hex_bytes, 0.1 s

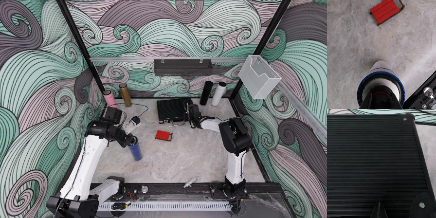R 182 798 630, -11 64 76, 99 1 13, 0. L -176 632 336, 30 91 30, 70 0 -71, 22. Camera 876, 0 76 65, 100 1 0

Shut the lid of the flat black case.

8048047FF800800800FFF800800800800800800D83
